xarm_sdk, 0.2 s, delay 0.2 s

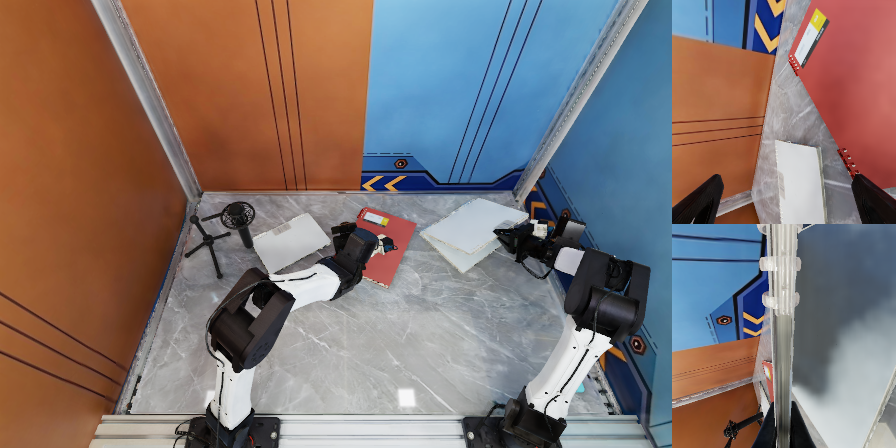R 506 -403 87, 75 52 -42, -35 -23 -91, 9. L 457 44 124, 88 -1 -48, -47 -22 -85, 94. Camera -111 77 890, 63 0 -77, 0 -100 0
right.set_servo_cartesian([506.1, -403.3, 87.1, -114.9, 0.3, -55.5])
right.set_gripper_position(78)
left.set_servo_cartesian([456.6, 43.9, 123.7, -119.5, -11.5, -84.5])
left.set_gripper_position(846)

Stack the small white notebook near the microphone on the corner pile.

right.set_servo_cartesian([507.1, -399.9, 86.0, -114.3, -0.5, -54.0])
right.set_gripper_position(32)
left.set_servo_cartesian([446.8, 116.9, 111.8, -121.7, -5.2, -69.2])
left.set_gripper_position(847)
